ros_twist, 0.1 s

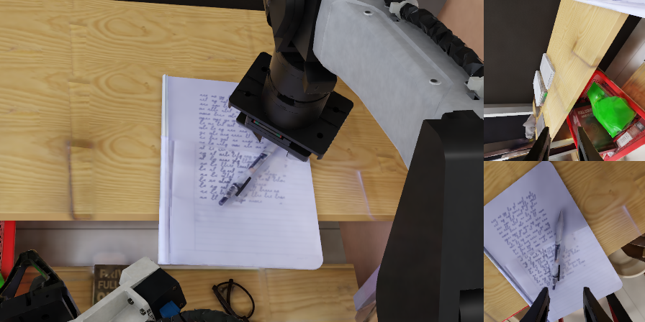R 405 -227 90, 18 -12 -98, -58 -82 0, 35. L 263 7 82, 92 12 -37, -31 -36 -88, 29. Camera -8 -17 683, 53 -23 -81, -11 -97 21

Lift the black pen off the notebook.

right_twist: {linear: {x: 0.040, y: 0.017, z: -0.082}, angular: {x: 0.01, y: 0.08, z: -0.26}}
right_gripper: {position: 0.034}
left_twist: {linear: {x: 0.000, y: -0.096, z: -0.070}, angular: {x: 0.31, y: -0.21, z: -0.26}}
left_gripper: {position: 0.027}
